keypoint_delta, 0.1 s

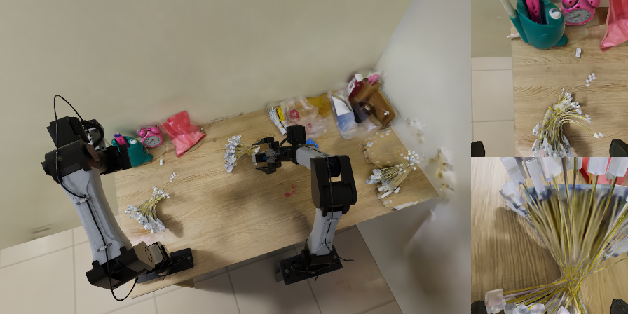R 83 937 495, -81 55 22, -13 -52 84, 92. L -365 689 342, -11 90 42, 96 -2 28, 92. Camera 992, 0 89 46, 100 0 0

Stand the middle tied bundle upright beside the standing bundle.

R491506502501500497503506501
